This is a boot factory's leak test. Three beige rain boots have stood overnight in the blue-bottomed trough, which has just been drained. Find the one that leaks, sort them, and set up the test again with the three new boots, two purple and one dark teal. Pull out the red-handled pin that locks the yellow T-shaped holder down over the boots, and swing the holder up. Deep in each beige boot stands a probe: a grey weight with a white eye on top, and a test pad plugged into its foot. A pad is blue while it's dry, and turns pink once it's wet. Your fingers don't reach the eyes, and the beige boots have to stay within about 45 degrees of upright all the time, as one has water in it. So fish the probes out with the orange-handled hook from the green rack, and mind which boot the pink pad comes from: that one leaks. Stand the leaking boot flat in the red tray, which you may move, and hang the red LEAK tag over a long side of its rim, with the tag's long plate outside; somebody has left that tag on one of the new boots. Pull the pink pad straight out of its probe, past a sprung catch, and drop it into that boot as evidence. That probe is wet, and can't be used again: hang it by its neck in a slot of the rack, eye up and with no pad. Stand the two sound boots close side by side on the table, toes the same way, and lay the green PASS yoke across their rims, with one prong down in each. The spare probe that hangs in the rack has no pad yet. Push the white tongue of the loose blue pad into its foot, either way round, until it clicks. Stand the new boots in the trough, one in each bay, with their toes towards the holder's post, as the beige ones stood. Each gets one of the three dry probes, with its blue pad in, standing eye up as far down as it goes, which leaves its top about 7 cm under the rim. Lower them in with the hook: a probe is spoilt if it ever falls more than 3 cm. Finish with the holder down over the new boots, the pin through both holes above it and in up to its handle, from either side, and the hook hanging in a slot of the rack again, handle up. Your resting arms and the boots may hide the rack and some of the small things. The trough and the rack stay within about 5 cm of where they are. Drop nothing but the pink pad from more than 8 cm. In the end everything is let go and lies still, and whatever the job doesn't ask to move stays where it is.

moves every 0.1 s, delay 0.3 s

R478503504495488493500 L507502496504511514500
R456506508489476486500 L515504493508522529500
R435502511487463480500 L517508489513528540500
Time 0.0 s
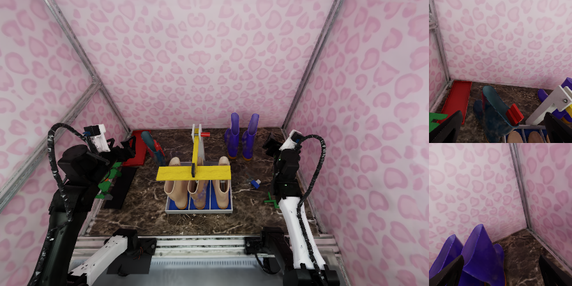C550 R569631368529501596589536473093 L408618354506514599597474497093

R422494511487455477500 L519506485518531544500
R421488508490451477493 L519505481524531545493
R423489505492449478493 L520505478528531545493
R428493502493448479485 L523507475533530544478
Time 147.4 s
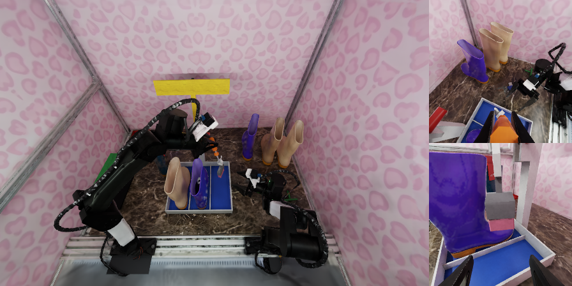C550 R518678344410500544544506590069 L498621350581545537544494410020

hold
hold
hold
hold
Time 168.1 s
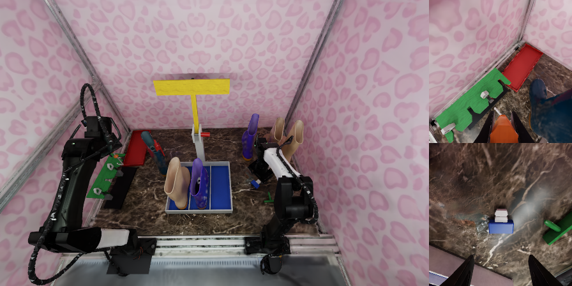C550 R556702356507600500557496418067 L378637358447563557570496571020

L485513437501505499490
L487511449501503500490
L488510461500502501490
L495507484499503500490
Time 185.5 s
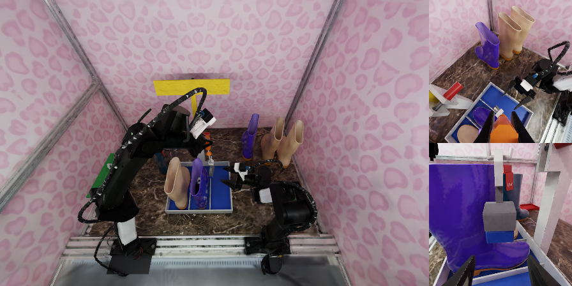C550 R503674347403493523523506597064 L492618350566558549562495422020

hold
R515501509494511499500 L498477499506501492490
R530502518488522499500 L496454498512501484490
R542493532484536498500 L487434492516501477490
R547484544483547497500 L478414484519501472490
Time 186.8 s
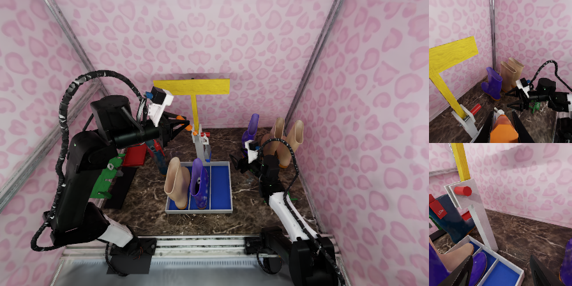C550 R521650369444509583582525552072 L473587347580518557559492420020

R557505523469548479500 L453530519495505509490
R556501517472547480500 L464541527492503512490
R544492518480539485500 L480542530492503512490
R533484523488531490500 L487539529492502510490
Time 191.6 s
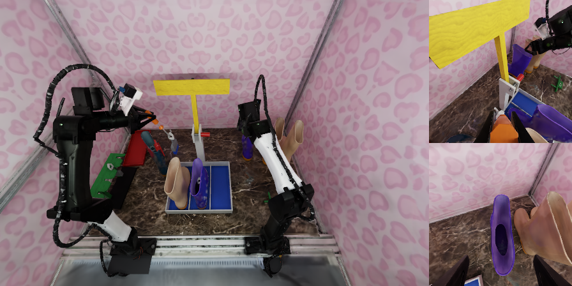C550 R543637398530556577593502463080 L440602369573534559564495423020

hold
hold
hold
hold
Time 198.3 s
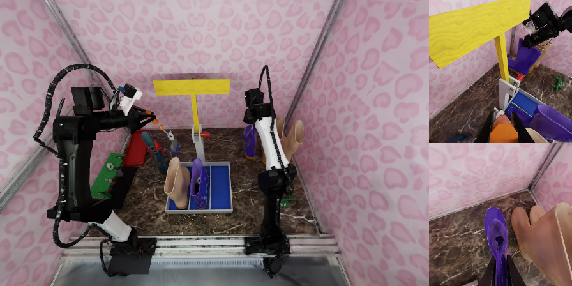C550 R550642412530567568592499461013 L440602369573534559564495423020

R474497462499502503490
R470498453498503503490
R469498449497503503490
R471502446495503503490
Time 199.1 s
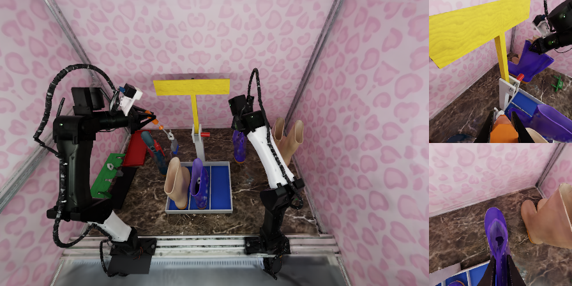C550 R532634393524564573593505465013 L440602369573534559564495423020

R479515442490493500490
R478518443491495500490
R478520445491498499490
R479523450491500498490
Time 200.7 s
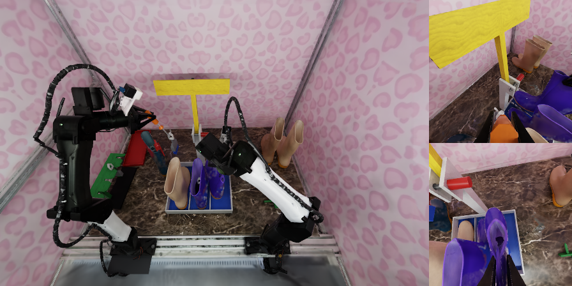C550 R504635350502571570598512485013 L440602369573534559564495423020

R500506501498501497490
R498504502
R497503502
hold
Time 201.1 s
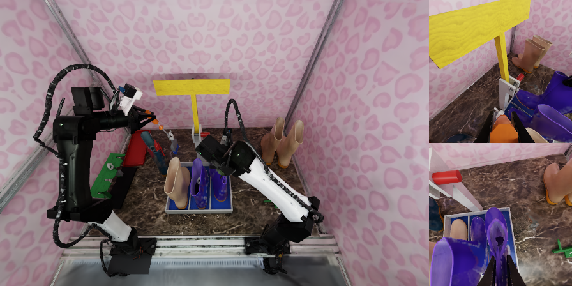C550 R506637349506573568598507483013 L440602369573534559564495423020

R500498500
R500497500
R500497500
R500497500
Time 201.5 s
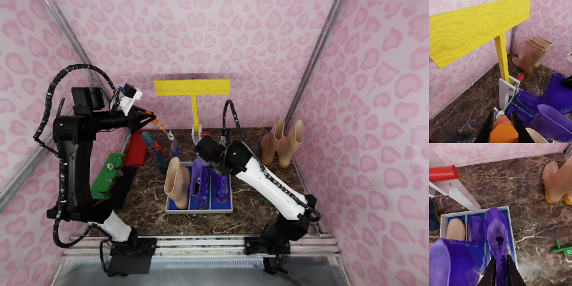C550 R506639349508574567598505483013 L440602369573534559564495423020

R500497500
R500498500
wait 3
R497503500500499498490
R493506499500499495490
R491509500500500493490
R489511500500500492490
R492509500500500494490
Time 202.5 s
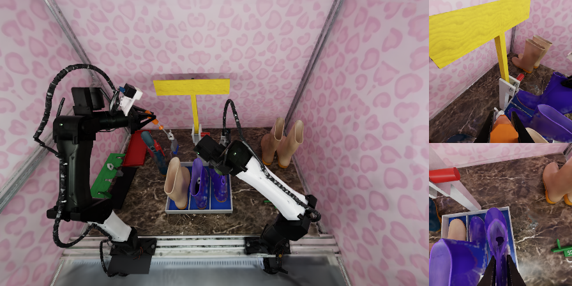C550 R506638350508573568598505483013 L440602369573534559564495423020

R498504499500501496490
R502500499
R503499499
R503508499
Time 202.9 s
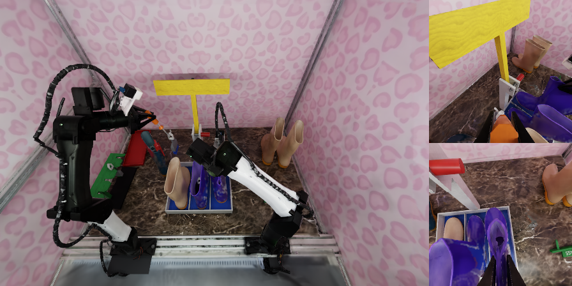C550 R502641350511573567599500484013 L440602369573534559564495423020

R502517499
R504524499
R507523498
R508517498
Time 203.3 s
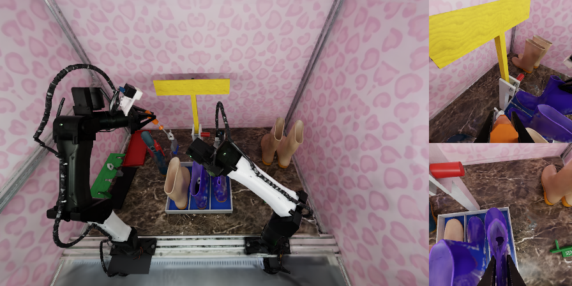C550 R502641350513572568598499482013 L440602369573534559564495423020

R507513499503499504490
R504507500503499504490
R502508501502499503490
R501509502
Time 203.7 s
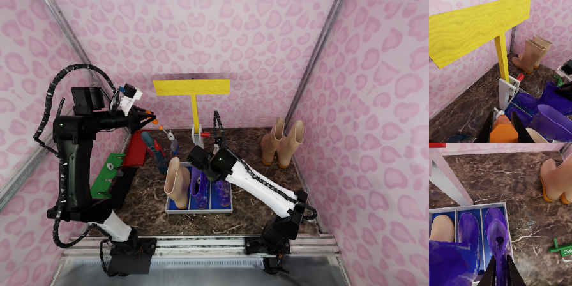C550 R503650349516573566598495483013 L440602369573534559564495423020

R502511501
R503508500
R503507499
R503506499
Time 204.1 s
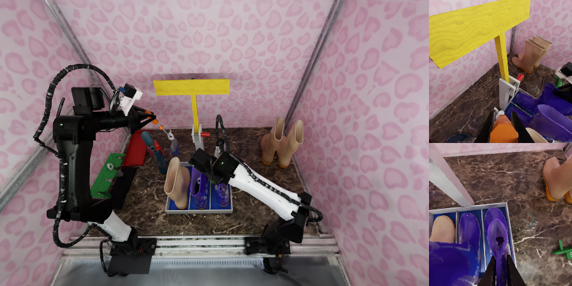C550 R503653349514573567598497483013 L440602369573534559564495423020

R503507499
R503507499
R503506499
R502506499
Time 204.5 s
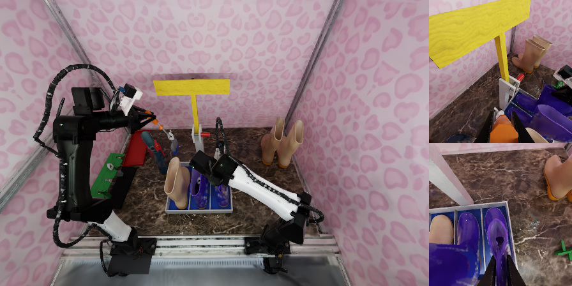C550 R503656350514572568598497483013 L440602369573534559564495423020

R502506500
R502506500
R502506499
R502506499
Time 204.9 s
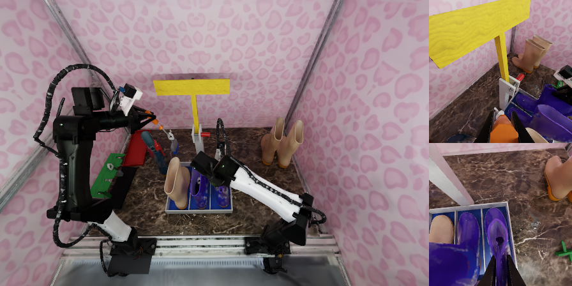C550 R504656349513572568599498483013 L440602369573534559564495423020

R501506499
R500506499
R499505498
R499505497
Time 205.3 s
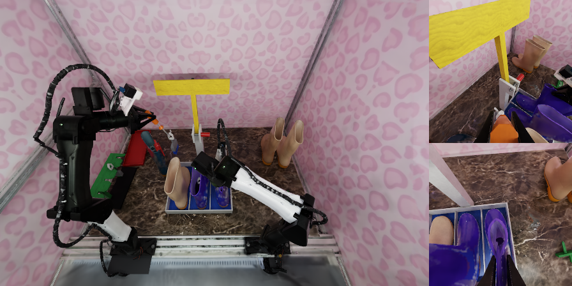C550 R504656350513571569599498483013 L440602369573534559564495423020

R499505497
R499505497
R499505498
R499505498
R499505498
R499504498
R499504498
R499504498
R499504498
R499504498
R499504498
R499504498
R499504498
R500504498
R500503498
R500503499498500499540
R500503499498500499540
R500503498498500499540
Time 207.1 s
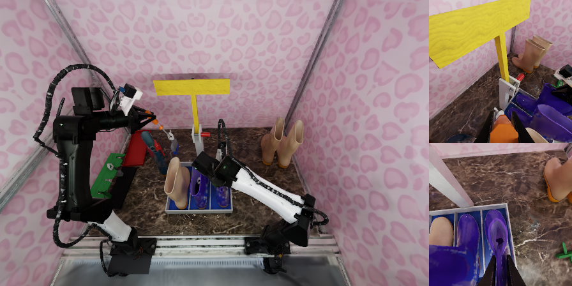C550 R505656350513571569599499483013 L440602369573534559564495423020

R502500500500500499516
R502499500500500499509
R503499500
R503499500
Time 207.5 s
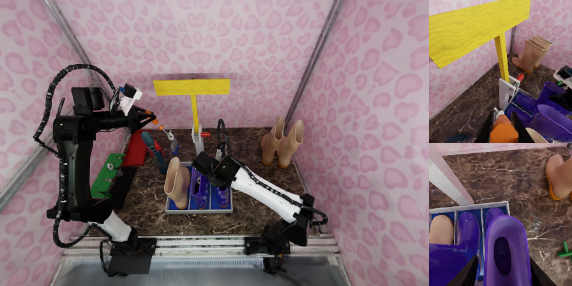C550 R504657350512572568599499483061 L440602369573534559564495423020

R503499500
R504498500
R503499500
R503499500
R503498500 L505491511507496495490
R503498500 L510483523513492490490
R508488491499501495500 L503484515512486490490
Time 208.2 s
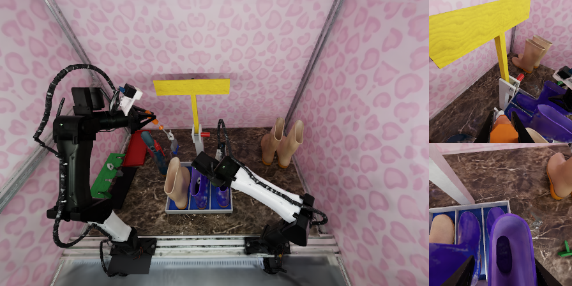C550 R504658349512573568599499483066 L440602369573534559564495423020

R513478482498501493500 L495476501512482492490
R507465479497497496500 L483464477510477495490
R501454480499493501500 L477456460508474497490
R505447490499483508500 L485450449507477498490
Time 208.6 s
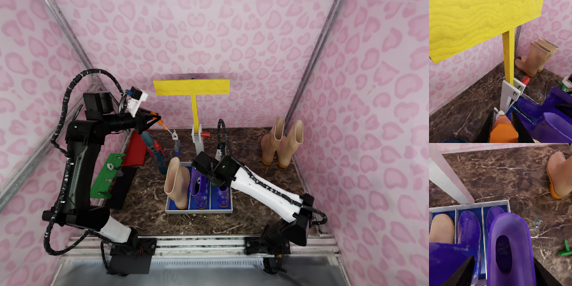C550 R504658348513574566599498483066 L442608374570532564569490428020

R510446498498473513500 L493452444504479499490
R524439508503464514500 L511453449504485499490
R532425515511459516500 L521459455504488498490
R532419515522455513500 L534469467504493496490
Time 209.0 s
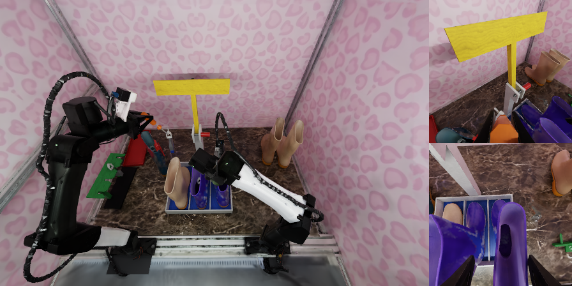C550 R501649343506577563599500490066 L439599364559526577580493441020

R527420513530453508500 L543478477504495494490
R522427508535455504494 L552488483504498493490
R520429504537458504494 L558490484505500491490
R517430496537462507500 L559492484506501490490
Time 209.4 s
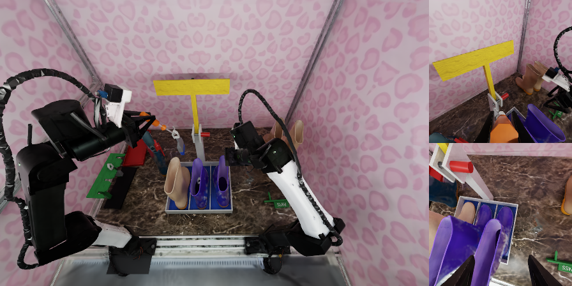C550 R515631350474575561597517519066 L453580342561515577579495439020

R515429489537465510500 L560493483506502489490
R516439491532474507500 L551496486504502491490
R520450496527482504500 L542499489503502494490
R510467496519487502500 L522493497502499494490
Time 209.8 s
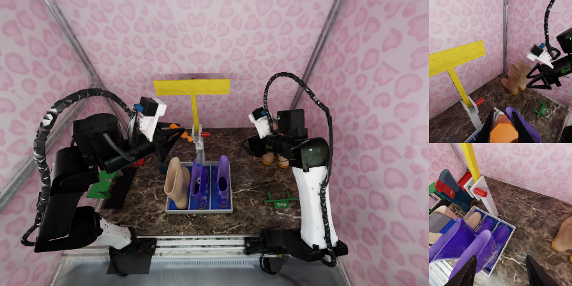C550 R527612353450555567585516550061 L476584333570515570571496430020

R500479492513490500500 L507489501502497494490
R491486488509492498500 L497486503502496493490
R493487489508495497500 L495484503503496493490
R496488491508497497500 L495486502502497494490
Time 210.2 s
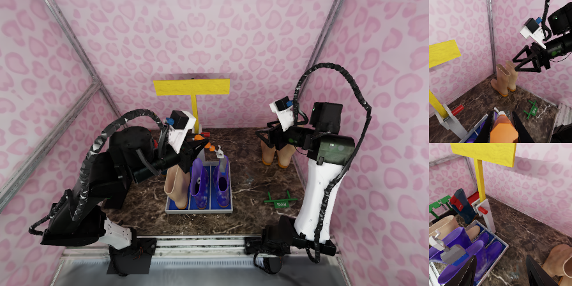C550 R536600354439537570578511562061 L491588328574515565566496425020

R497489492507498497500 L494485502502497494490
R498491493506499497500 L495486501502498494490
R498492494505500498500 L495488500502498495490
R499495495503500499500 L495492499501499497490
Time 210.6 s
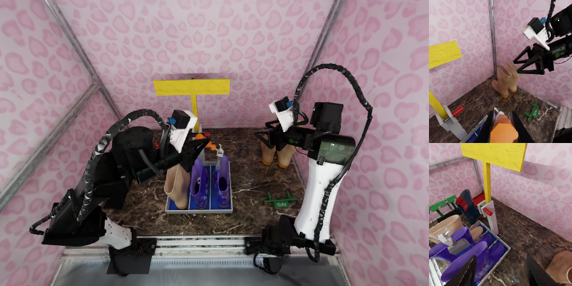C550 R534599353435534568574509566061 L491587329573513567568496427020

R500497498 L496496499
R501500502 L498500499
R502501503 L501502500
R502501503 L501502500
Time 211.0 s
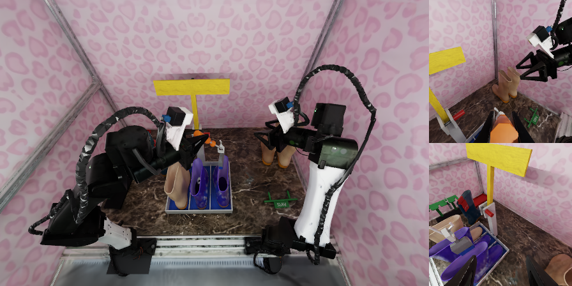C550 R533596350435532569574505567061 L490584329572509568569494428020

R502501503 L501502500
R501501503 L501502500
R501501503 L501502500
R501501503 L501502499
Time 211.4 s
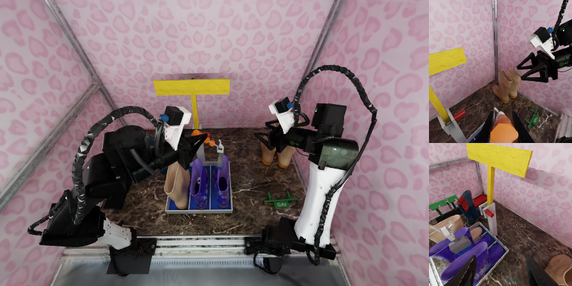C550 R533596350435532569574505567061 L490584329572508569569494428020

R501502502 L501502499
R501502502 L501502500
R501501501
R500502501
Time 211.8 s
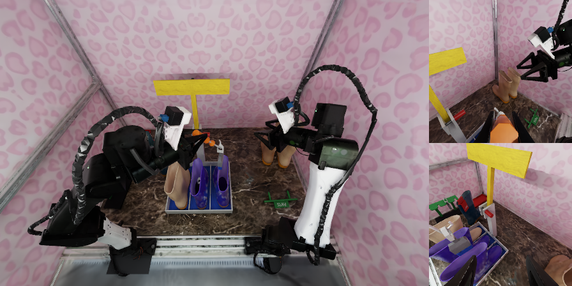C550 R533596350435532569574504567061 L490584329572508569569494428020

hold
hold
hold
hold
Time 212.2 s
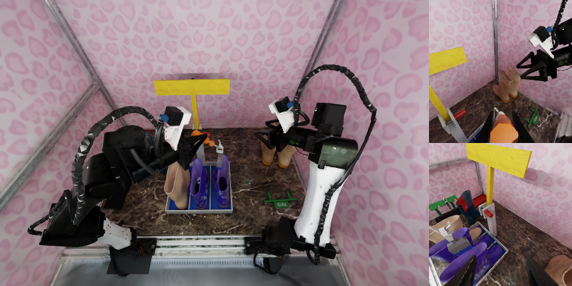C550 R533596351435532569574505567061 L489584329572509569569494428020

hold
L503503501499498501490
L505506501499496502490
L508507499498496502490
L509509499498495503490
L510507499498496502490
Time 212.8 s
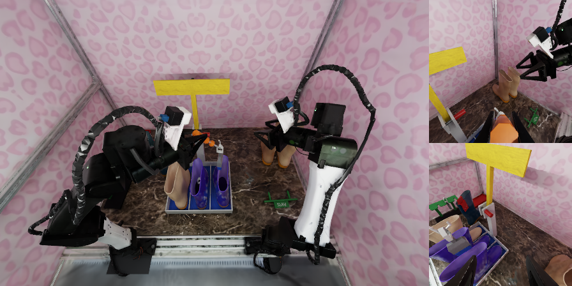C550 R534597351435532569574505567061 L490584329572509569569494428020

L510505498499497501490
L505504499499497501490
L501502499
hold
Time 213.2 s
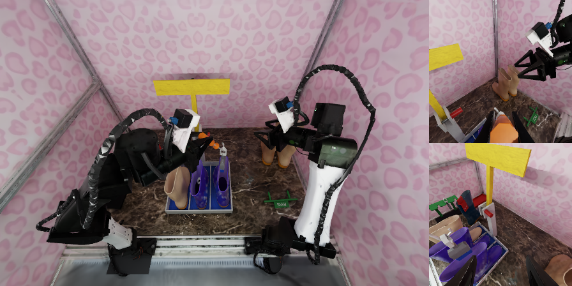C550 R534597351435532569574505567061 L494586328571512570571494430020

L498500501
L501508502499499502490
L503516502497499503490
L505524503495500505490
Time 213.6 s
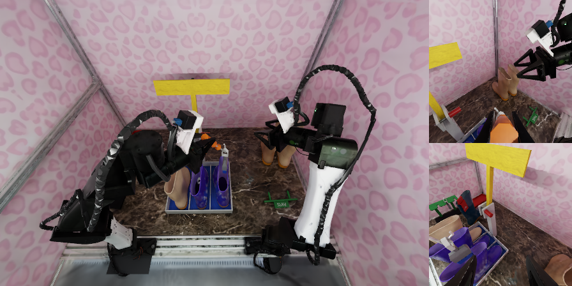C550 R534596351435532569574505567061 L495586328570512571572494430020

L505530504493500507490
L504531506491501507490
L505535509488502508490
L508540514487501509490
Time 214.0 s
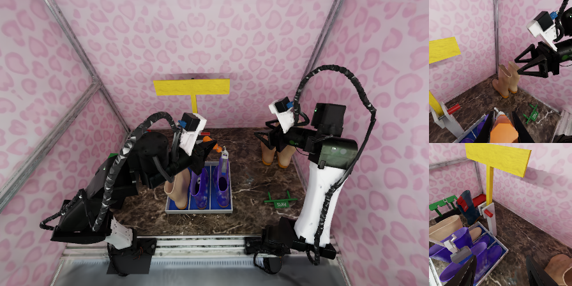C550 R534596351435532569574505567061 L496590328569516571572494431020

L511543514486501510490
L511538512488500509490
L508531509490500507490
L505524508492499505490
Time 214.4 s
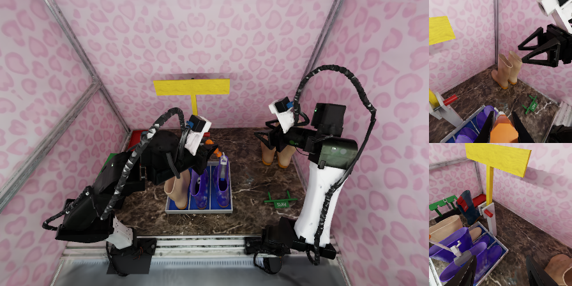C550 R534596351435532569574505567061 L497599331568528568573492432020

L504520507494499504490
L503513505496499503490
L501508503498500502490
L499504503
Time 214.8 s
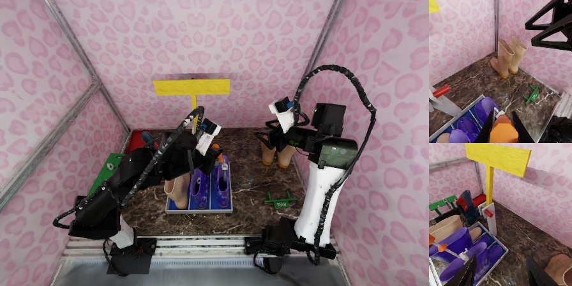C550 R534596351435532569574505567061 L500609334565539566574491433020

L498502503
L498502503
L498502502
L498502502
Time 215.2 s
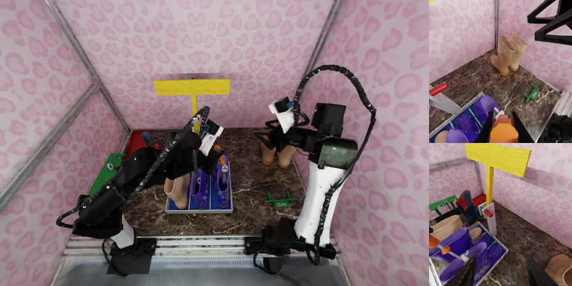C550 R534596351435532569574505567061 L501611335564541565574490433020

L499502501
hold
hold
hold
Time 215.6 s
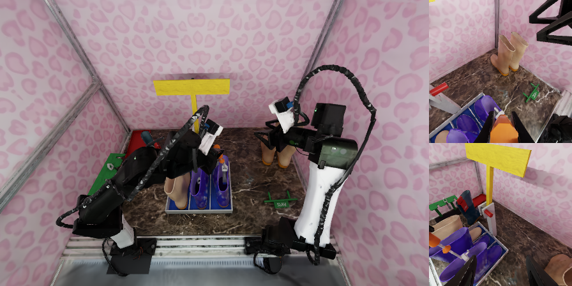C550 R534596351435532569574505567061 L501611335564541565574490433020

hold
hold
L499498499
L499498499
R512513501491514502500 L498497500499503499490
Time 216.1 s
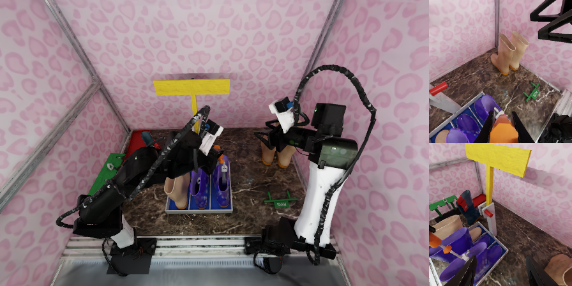C550 R534596351435532569574505567061 L501612335564542565574490433020

R524526503482528504500 L498496500499506499490
R532538499475538506500 L494496504499506499490
R536540495474542507500 L491495506500505499490
R538545494474544508500 L492494503500504499490
R540548494475545509500 L495492499501503498490
R541551494476545509500 L499495496501503499490
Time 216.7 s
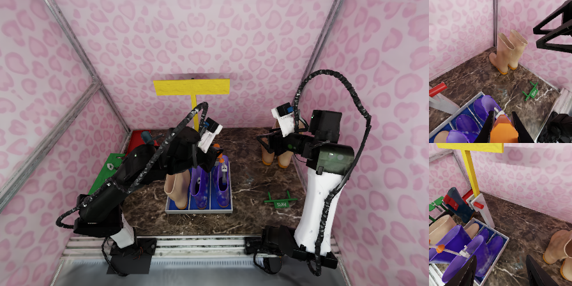C550 R540606351451544575587518546061 L500612337565544562572489432020

R543552494477545508500 L500498497
R543554493477545508491 L501502498500502500490
R543555493477545508491 L502503499
R543557492477544508490 L503503501500500499490
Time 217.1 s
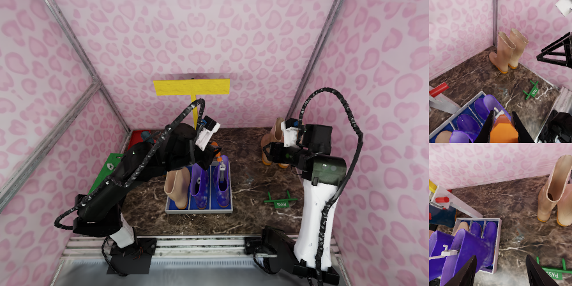C550 R552625349478563574594533500061 L499613339566544561571488431020

R544558491478544508494 L504505502500499499490
R543561491478543508491 L506511504499499500490
R542563491478543508494 L508518506498498501490
R540566491477543509491 L509525506496497502490
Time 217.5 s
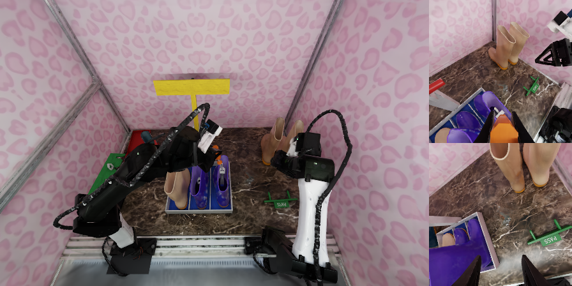C550 R564646345499581558581534453049 L500617338565548559571489431020

R539568490478543509493 L509527507496497502490
R534569487478542508494 L509527508496497502490
R530569484478542507500 L509527508496497503490
R521558483481534505500 L508516506498498501490
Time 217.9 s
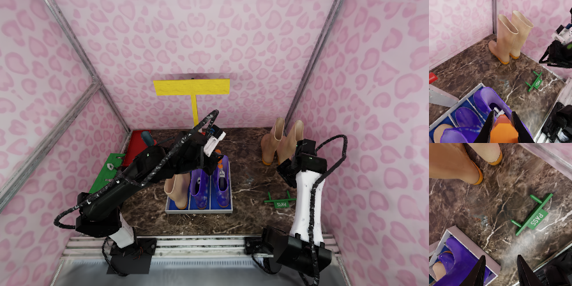C550 R578670340509594531550523417038 L502625339562553558572490432020

R516547482483526504500 L507509505
R510526487489516501500 L508508505500498499490
R507511492493509500500 L509508506501498498490
R505503494496505499500 L509511506
